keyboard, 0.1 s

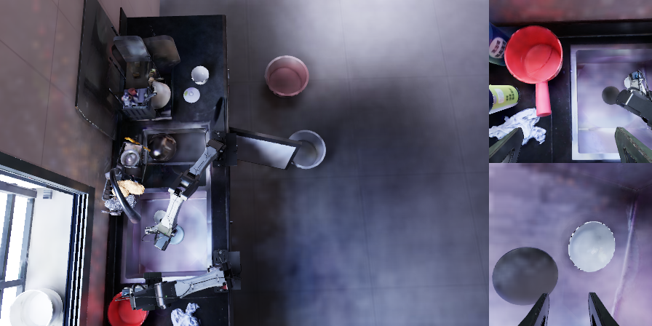R -417 1875 107, -33 93 19, -16 -25 96, 39. L -389 1484 -172, -47 88 -2, -2 1 100, 92. Camera 1983, 0 97 23, 100 0 0

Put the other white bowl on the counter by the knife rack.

R> a1 f3 w1 x1
